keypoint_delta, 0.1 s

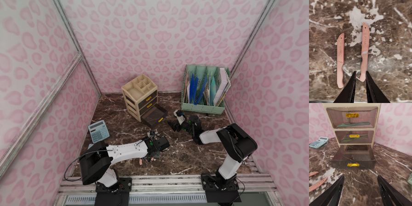R 115 774 494, -71 28 65, 68 1 74, 75. L -31 831 292, -3 94 33, 100 5 -3, 23. Camera 884, -1 77 64, 100 1 0

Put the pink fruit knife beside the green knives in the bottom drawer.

R500500500497500497503500503 L505492501508495508508498508
